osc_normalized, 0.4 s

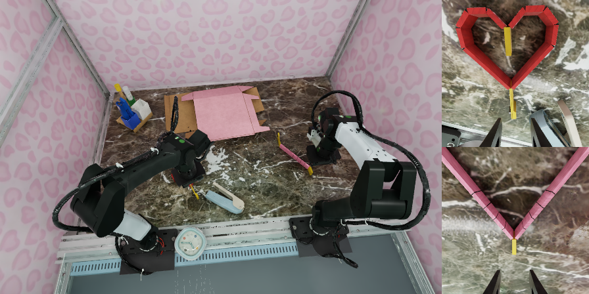R 211 -330 78, 1 0 -100, 5 -100 0, 31. L 181 138 74, 0 -1 -100, 41 -91 1, 30. Camera -164 39 869, 52 -2 -85, -8 -100 -3

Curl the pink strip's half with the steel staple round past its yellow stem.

[-0.015, -0.004, -0.200, 0.001, 0.006, 0.000, 0.35, 0.000, 0.000, 0.000, 0.000, 0.000, 0.000, 0.34]
